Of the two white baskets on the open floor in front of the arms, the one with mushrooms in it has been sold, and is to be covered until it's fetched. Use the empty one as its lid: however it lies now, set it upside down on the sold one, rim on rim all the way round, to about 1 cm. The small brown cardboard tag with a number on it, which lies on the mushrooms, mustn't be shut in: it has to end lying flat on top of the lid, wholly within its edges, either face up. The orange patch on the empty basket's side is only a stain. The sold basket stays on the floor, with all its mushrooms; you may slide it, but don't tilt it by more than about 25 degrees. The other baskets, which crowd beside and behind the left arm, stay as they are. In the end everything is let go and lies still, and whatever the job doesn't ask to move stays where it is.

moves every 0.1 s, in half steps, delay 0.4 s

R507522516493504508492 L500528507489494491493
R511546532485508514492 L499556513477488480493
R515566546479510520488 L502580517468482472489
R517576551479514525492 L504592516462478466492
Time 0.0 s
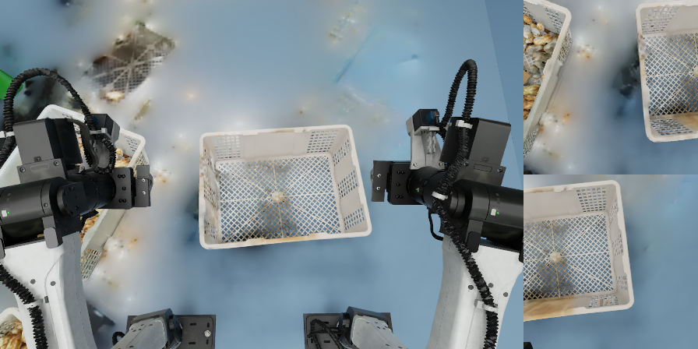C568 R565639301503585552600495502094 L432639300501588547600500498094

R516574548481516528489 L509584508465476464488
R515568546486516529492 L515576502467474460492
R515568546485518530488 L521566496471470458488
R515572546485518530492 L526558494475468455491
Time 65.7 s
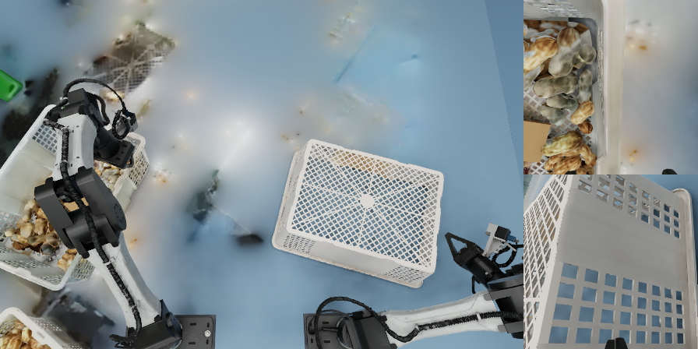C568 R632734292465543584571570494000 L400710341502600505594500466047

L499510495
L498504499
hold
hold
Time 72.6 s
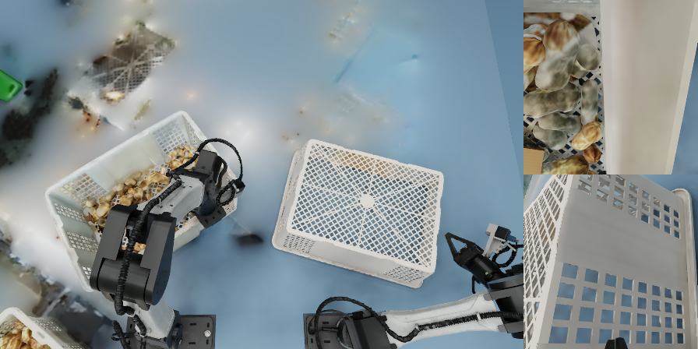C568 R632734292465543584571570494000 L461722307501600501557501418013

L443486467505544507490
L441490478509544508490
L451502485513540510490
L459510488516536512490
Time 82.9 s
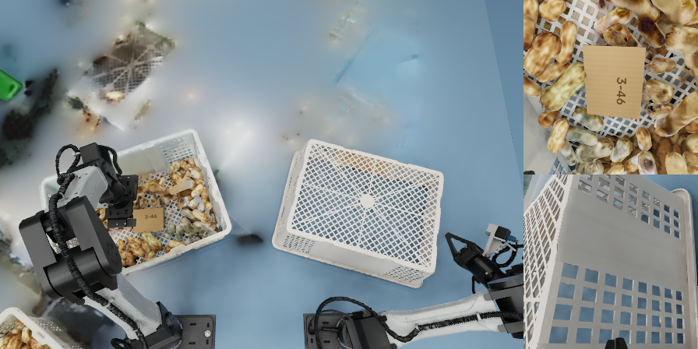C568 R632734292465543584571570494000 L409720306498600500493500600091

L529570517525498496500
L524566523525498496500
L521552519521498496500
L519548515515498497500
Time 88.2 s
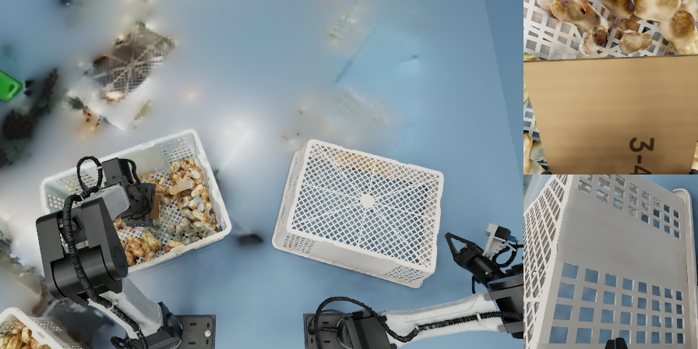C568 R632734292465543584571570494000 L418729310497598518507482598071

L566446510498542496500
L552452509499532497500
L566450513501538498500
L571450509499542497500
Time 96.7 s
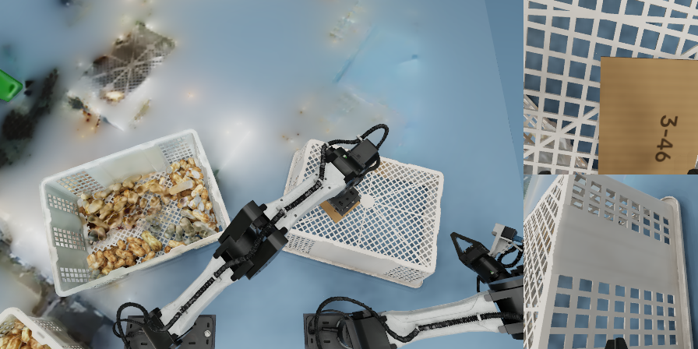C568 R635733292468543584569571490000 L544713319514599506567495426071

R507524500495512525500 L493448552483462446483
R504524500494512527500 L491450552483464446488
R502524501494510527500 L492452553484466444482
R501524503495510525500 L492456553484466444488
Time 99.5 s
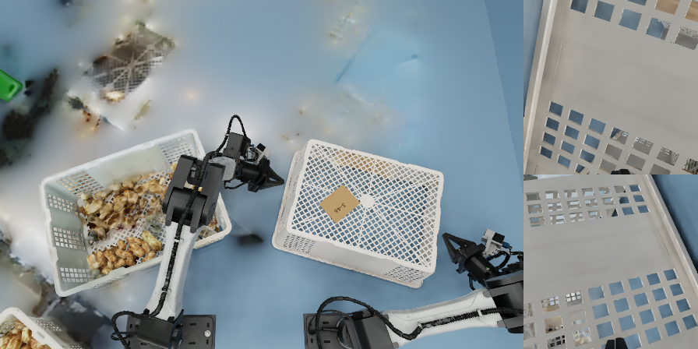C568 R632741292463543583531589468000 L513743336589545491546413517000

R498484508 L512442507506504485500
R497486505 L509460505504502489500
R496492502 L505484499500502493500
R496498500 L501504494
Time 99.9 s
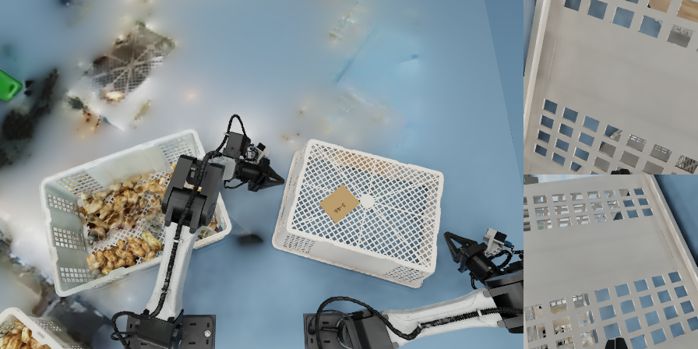C568 R632740293464542583531589468000 L514741336589544491545412517000

L500510496
L499512497
L499512497
L499512497
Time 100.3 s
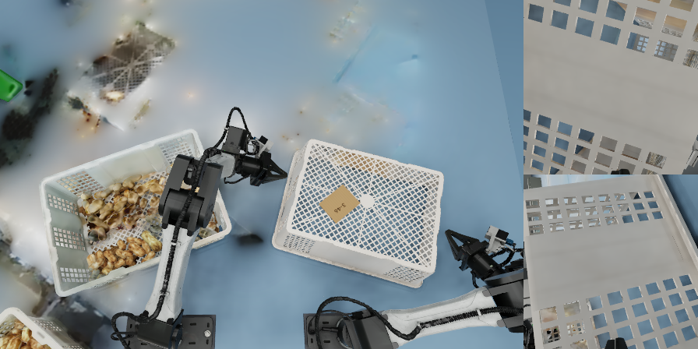C568 R632738294464542583531590469000 L515733337592539492539409514000

L499512497
L499512497
L499512497
L499512497
L499512497
L499512497
L499510497
L499510497
L499510497
L498508499
L500504500
hold
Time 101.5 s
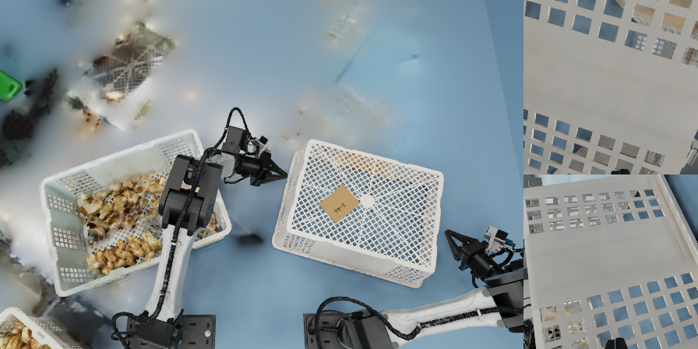C568 R631738294463541583530590468000 L515733337592538491539409514000

hold
hold
R489500515500496500500 L513498494502504501500
R479498527500492500500 L525500485502508501500
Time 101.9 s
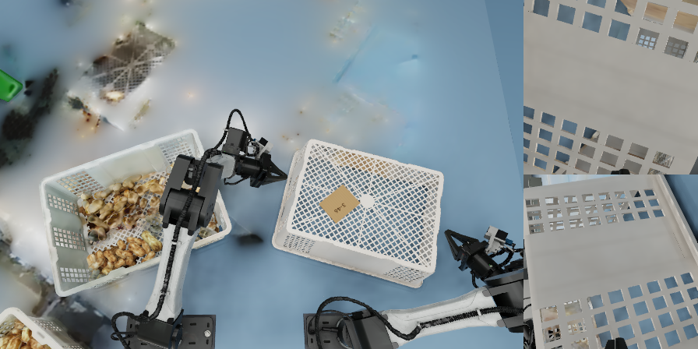C568 R631738294463541583530590468000 L515734337592538491539409515000

R473498535500488500500 L534500478502510501500
R474496536500488500500 L537498475502510501500
R480496530501490498500 L533498480503508502500
R483496525501492498500 L526500483504508500500
R488496521501494498500 L521500487504506500500
R484496523501492498500 L522500485502506501500
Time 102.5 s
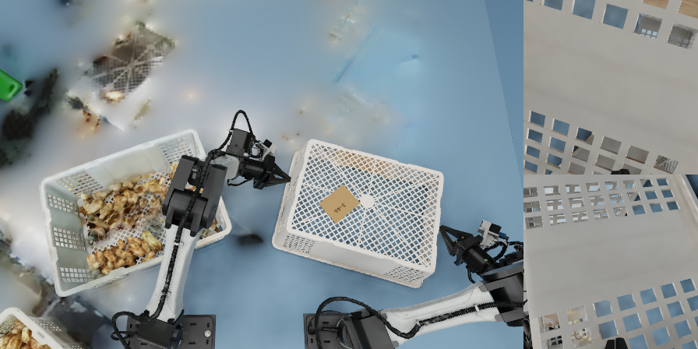C568 R627738298459541581531590470000 L519735334591538488540409514000

R464500518496492511500 L536490474502512497500
R443502515491490523500 L547482463502516492500
R424502516489488531500 L560476452503522488500
R405500517486486540500 L573468438503526483500
R409494517487488539500 L573462443504526481500
R416488518490488538500 L571456446504526481500
R420478518492490537500 L572444447506526478500
R423466518494492538500 L573430450509526477500
R420462514494492538500 L572426447509526477500
R426456512493492535500 L571422446509524480500
R427452506493492535500 L570412443509524480500
R427450502492492537500 L568404442511524481500
R424448500490492538500 L569392441511524481500
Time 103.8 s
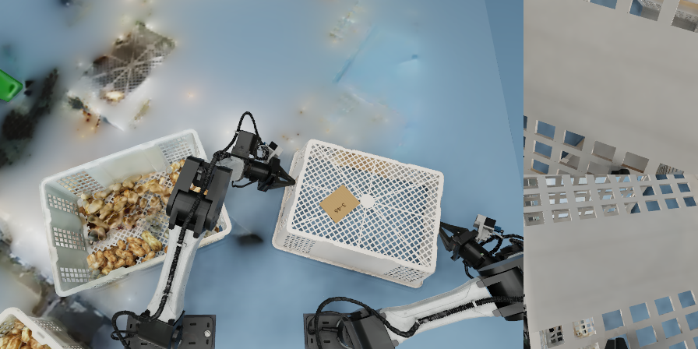C568 R626737300457541580532590471000 L521734332591538485540409513000

R423446497490492538500 L568382442512524479500
R423456497490492538500 L568382447511524477500
R425470498490492538500 L572386452512524475500
R426476496488492537500 L571384453511524474500
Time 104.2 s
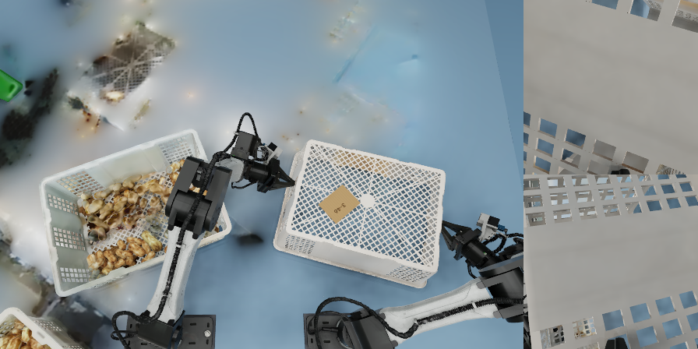C568 R625733300457541580533590471000 L521734331591540486542410514000

R424476495488492537500 L569382452511524474500
R426474496488492537500 L572380456513526470500
R427476499488492537500 L573380457514528469500
R428482500488492537500 L575384458514528469500
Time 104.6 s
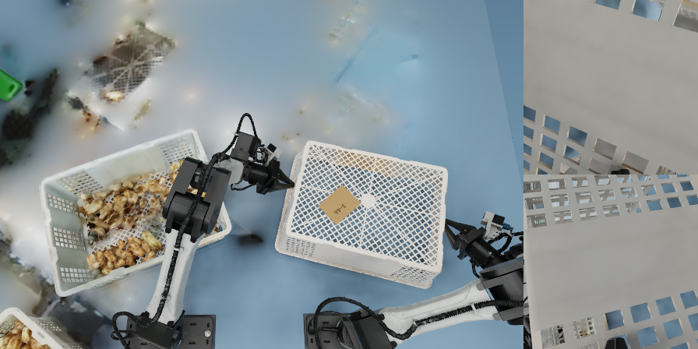C568 R625729300457541580533590471000 L520733329589543487544412514000

R427486499488492537500 L573386457514528469500
R428486500488492537500 L573386457514528469500
R428486500488492537500 L573386457514528469500
R428486500488492537500 L573386457514528469500
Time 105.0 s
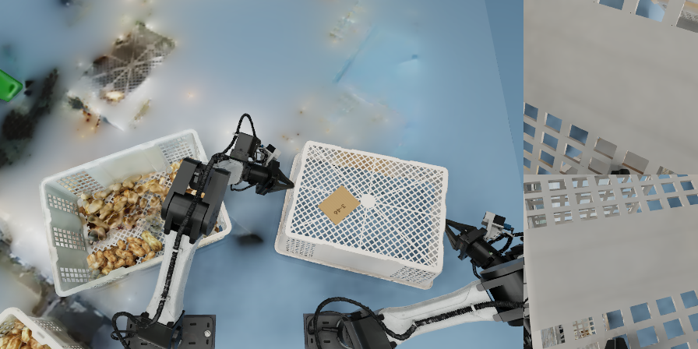C568 R625728299457541580533590471000 L520732329589544488545412515000

R428486500488492537500 L573386457514528469500
R428486500488492537500 L573386457514528469500
R428486500488492537500 L573386457514528469500
R428486500488492537500 L573386457514528469500
R428486500488492537500 L573386457514528469500
R428486500488492537500 L573386457514528469500
R428486500488492537500 L573386457514528469500
R428486500488492537500 L573386457514528469500
R428486500488492537500 L573386457514528469500
R428486500488492537500 L573386457514528469500
R428486500488492537500 L573386457514528469500
R428486500488492537500 L573386457514528469500
R428486500488492537500 L573386457514528469500
R428486500488492537500 L573386457514528469500
R500500500500500500500 L500500500500500500500
hold
L505494496
L504494498
L503494499
L503492499
L503492499
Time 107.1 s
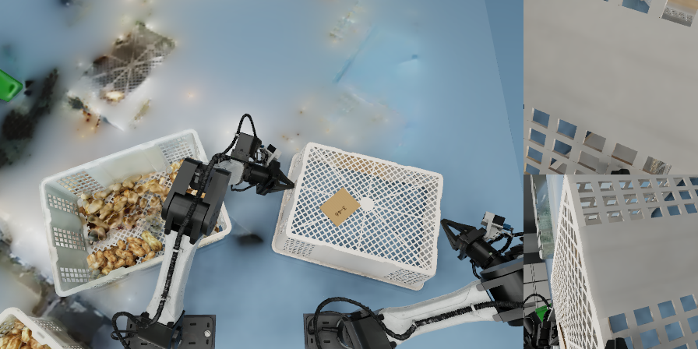C568 R624728299457542580533590471000 L520732329589544488546412515000

L504494498
R516506496 L492502502
R531512490 L481510505
R543536478501504498500 L478522515501500494500
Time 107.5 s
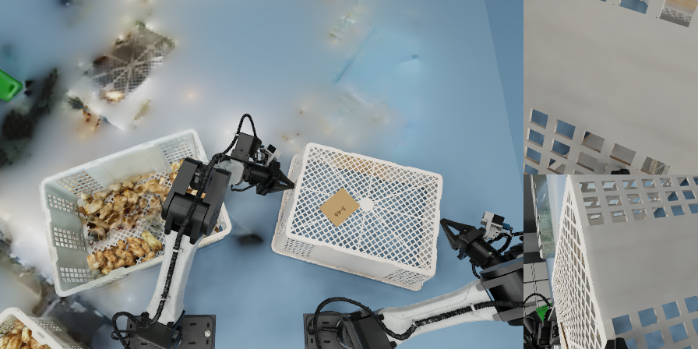C568 R624728299456541580533590471000 L520732329589544488546413515000

R541572466500508500500 L477536519503498490500
R527586458499510506500 L478538522503496488500
R516592461497510505500 L481528521504496489500
R513582470501508498500 L488510525509496489500
R513570482501504494500 L494498527510496490500
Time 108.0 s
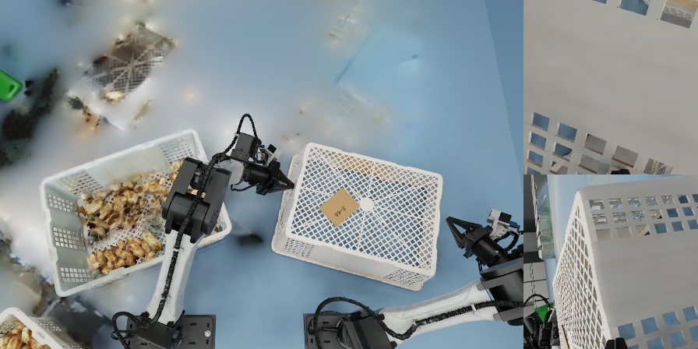C568 R628727299457541580534590472000 L520734329589544487545412514000

R508558486501504494500 L497494526509496492500
R504548489501502494500 L495496520507496492500
R500528500501498494500 L497486512503498495500
R493512508500496496500 L500476507
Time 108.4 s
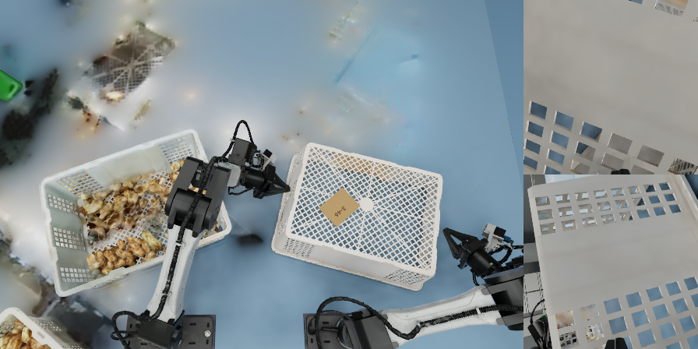C568 R629736294459540582528591469000 L518740329590541487543411516000

R487502515500492496500 L503466502502502497500
R482490519500492496500 L507454500
R487490518500492496500 L503456502
R497490510501496494500 L502456504
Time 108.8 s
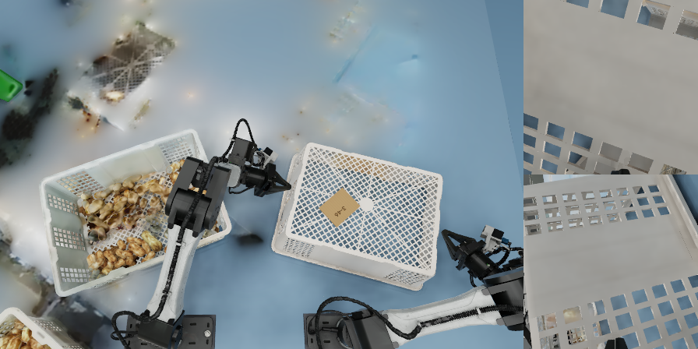C568 R629738294460541582528591469000 L518739330591540489541410514000

R508492502501498494500 L502456504505502496500
R510492499501500494500 L502456504505502496500
R511492497501500494500 L502456504505502496500
R511492497501500494500 L502460504505502496500
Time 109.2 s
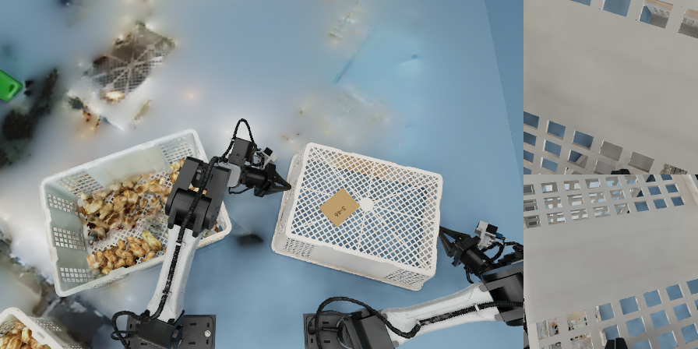C568 R626738296457540581528591470000 L518739330591540488541410515000

R510494499 L501476503
R507496500 L499494497
R504498500 L499508495
R504500500 L498510496
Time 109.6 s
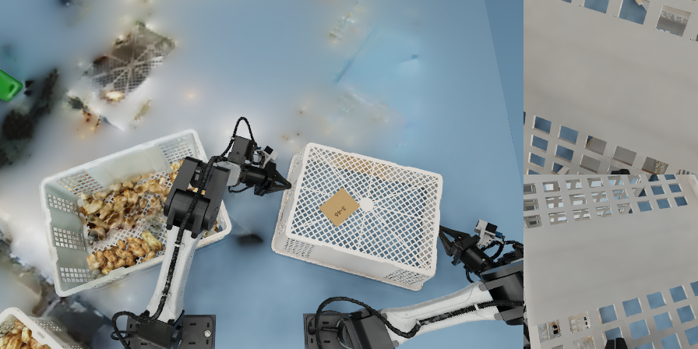C568 R626738297457540581529591470000 L519736331591539488541410514000

R504500500 L498508499
R504500500 L498506499
R504500500 L500506500
R504500500 L500506500
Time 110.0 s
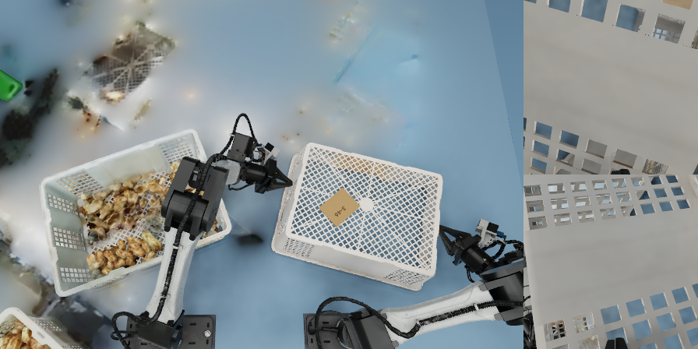C568 R626737297457540581530591470000 L519733331592538488540409513000

L500506500
L500506500
L500506500
L500506500
